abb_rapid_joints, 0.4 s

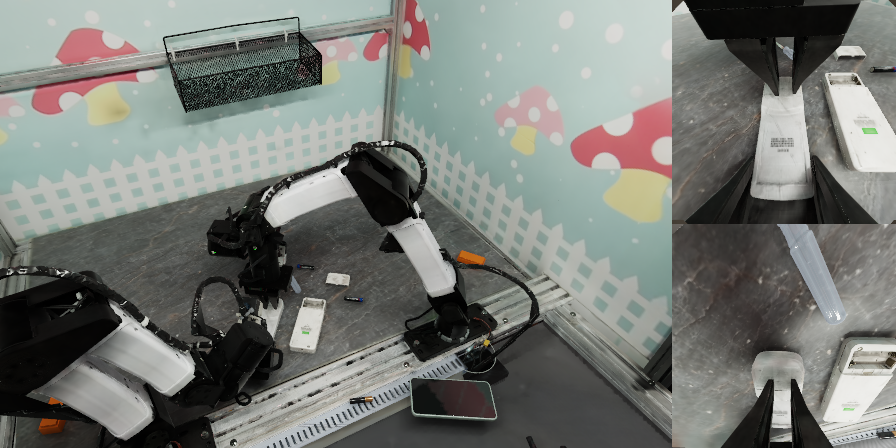R joints 56 120 91 -61 -1 90, 216 23 33, -1 -1 -100, -55 -84 1, 15. L joints -80 76 7 25 -36 -29, 141 78 13, 69 -46 -56, -57 -82 -2, 52. Camera -416 156 759, 71 -33 -63, -43 -90 -1
T_ROB_R: MoveAbsJ [56.1,120.0,90.7,-60.8,-0.7,89.5], vmax, fine, tool0;
T_ROB_R: g_MoveTo 15.3;
T_ROB_L: MoveAbsJ [-80.4,75.8,6.8,24.7,-36.2,-29.0], vmax, fine, tool0;
T_ROB_L: g_MoveTo 52.0;

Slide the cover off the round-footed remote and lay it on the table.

T_ROB_R: MoveAbsJ [53.8,120.7,89.5,-58.7,-0.4,87.9], vmax, fine, tool0;
T_ROB_R: g_MoveTo 14.4;
T_ROB_L: g_MoveTo 12.0;
